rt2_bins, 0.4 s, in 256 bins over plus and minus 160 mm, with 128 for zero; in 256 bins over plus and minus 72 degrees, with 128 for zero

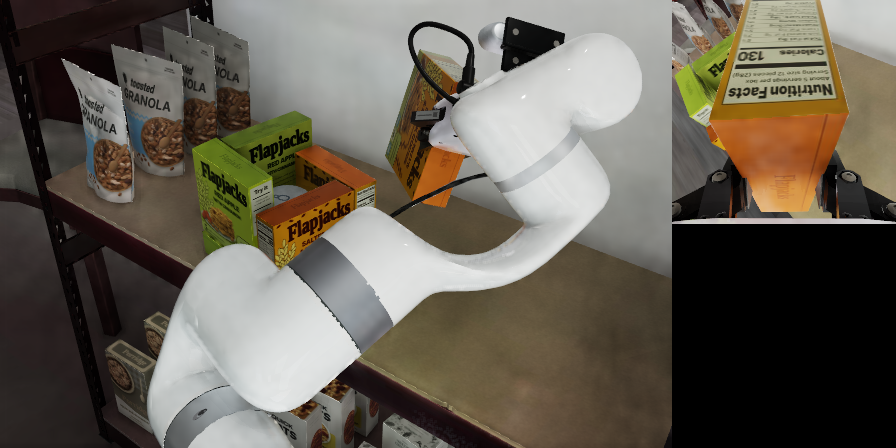R 497 49 326, 43 68 -59, 67 -68 -31, 40. Camera -213 -326 744, 66 50 -56, 60 -80 0

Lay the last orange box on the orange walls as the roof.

0 158 210 65 187 181 167 255
